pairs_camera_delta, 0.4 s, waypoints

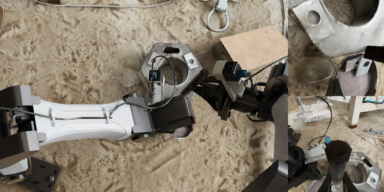R 122 -26 730, -89 -31 33, 42 -83 35, 20. L 39 49 829, 20 -5 98, 98 3 -20, 4. Camera 851, 12 -30 -95

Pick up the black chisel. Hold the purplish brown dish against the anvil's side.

R: position x=-6 y=+9 z=-4 rotation rx=-1.5 ry=+1.1 rz=-1.0 grip=-20 | L: position x=+1 y=-1 z=+0 rotation rx=-0.2 ry=+0.0 rz=-0.1 grip=-4
